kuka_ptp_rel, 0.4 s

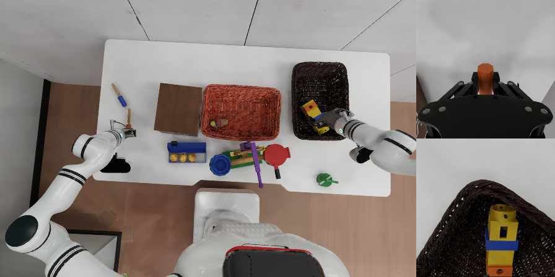R joints 70 58 -6 86 83 -19 23, 446 -271 128, 41 10 -91, -58 80 -17, 58. L joints -27 -65 -45 -74 -71 49 -23, 361 433 61, 25 7 -97, -3 100 7, 17. Camera 275 115 955, 8 1 -100, 5 -100 -1

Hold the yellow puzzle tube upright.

R: PTP_REL {A1 -0.03, A2 2.62, A3 0.05, A4 -3.73, A5 3.36, A6 -1.60, A7 -1.42}
R: GRIP(59.0)
L: GRIP(0.0)
